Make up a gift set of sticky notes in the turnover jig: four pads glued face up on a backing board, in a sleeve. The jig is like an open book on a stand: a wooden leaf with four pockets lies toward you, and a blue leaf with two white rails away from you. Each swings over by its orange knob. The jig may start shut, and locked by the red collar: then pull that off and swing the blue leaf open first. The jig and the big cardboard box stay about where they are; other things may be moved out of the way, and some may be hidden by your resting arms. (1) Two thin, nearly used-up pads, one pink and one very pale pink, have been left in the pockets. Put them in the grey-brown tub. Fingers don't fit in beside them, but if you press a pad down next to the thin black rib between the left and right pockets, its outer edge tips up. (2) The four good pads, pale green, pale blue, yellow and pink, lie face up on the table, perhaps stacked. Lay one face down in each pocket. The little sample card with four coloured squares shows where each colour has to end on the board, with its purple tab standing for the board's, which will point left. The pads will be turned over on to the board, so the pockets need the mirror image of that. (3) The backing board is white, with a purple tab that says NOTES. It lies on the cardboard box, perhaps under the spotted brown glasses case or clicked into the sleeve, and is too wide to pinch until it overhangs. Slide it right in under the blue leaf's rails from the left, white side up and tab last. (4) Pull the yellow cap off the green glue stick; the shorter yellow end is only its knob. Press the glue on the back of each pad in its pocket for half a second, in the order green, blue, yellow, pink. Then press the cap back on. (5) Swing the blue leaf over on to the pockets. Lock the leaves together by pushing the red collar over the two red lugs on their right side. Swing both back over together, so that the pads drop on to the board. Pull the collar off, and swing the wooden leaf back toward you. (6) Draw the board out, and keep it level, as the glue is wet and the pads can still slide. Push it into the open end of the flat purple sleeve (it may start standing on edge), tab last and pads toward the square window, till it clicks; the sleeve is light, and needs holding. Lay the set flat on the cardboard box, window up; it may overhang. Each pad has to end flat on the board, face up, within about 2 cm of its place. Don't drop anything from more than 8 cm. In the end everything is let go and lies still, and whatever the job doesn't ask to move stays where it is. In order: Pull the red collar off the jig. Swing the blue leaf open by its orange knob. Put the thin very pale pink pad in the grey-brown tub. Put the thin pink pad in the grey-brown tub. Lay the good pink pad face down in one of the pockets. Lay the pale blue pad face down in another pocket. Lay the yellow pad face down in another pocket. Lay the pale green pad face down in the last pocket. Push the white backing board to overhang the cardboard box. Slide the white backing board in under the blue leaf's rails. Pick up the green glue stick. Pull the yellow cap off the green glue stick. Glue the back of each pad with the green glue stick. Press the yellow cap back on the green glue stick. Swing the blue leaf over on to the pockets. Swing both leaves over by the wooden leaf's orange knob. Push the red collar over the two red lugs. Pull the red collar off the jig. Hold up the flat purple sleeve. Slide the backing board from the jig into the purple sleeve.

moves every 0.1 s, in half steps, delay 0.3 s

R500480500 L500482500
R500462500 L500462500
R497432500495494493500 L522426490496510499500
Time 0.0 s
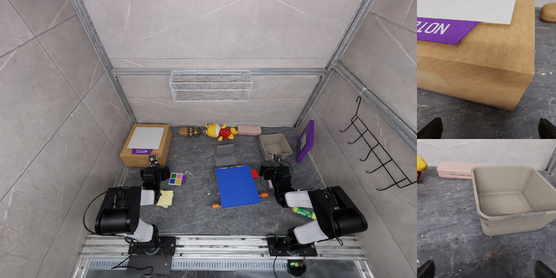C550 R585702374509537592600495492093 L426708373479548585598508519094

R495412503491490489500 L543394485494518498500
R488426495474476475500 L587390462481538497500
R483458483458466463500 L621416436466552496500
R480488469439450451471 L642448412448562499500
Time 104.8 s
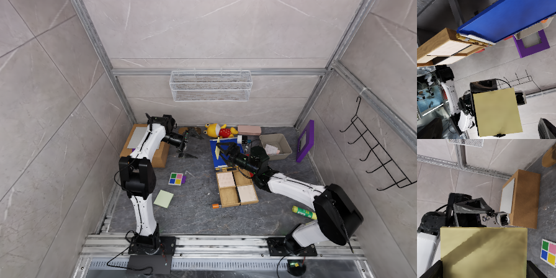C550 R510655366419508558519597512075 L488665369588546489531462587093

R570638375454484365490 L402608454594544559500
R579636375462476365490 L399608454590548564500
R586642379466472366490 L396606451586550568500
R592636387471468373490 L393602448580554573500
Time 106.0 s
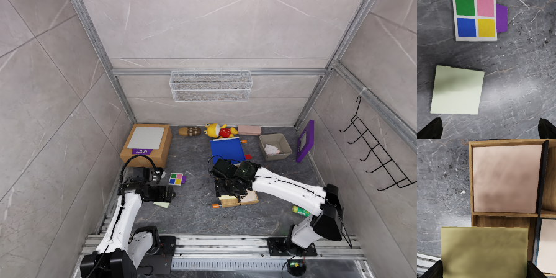C550 R519685328487597522599510512075 L445703329527591531596478480093

R529502491499498483490 L482518508502508513500
R525502493499498486490 L488518505499504507500
R518502495498498490490 L492518503
R511502496 L492518503
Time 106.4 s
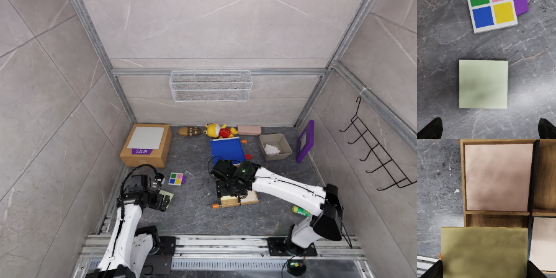C550 R521685327491597523599506512075 L439706327515592537594498467093

R507500498 L495518503
L495514503
L497508503
L497502503
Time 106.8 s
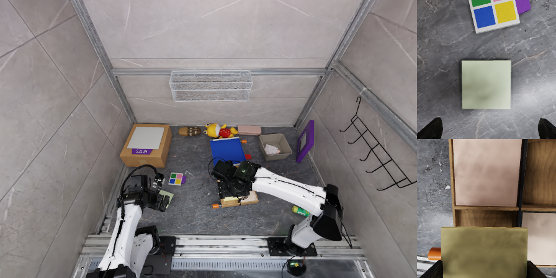C550 R524685326496597522599501514075 L439706327514592537594500466093

hold
hold
hold
hold
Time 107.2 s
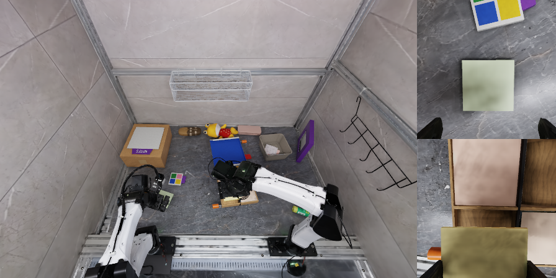C550 R524685326496597522599501514075 L438708328513593536594500466093

R497510500 L502518504
R500518500497502500490 L504534511
R499536501493502499490 L506556521
R500554503489502498490 L508566534
R501560501489502498490 L507556538506498500500
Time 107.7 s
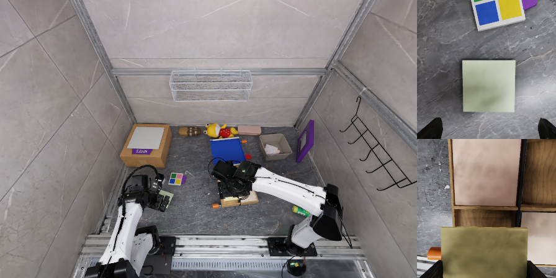C550 R524685326496597522599501514075 L438709328513593536594500466093

R501552501492502501490 L505538542510496501500
R497536500 L503516542514496502500
R496526504 L502504537513496501500
R496518507 L503504521508496499500
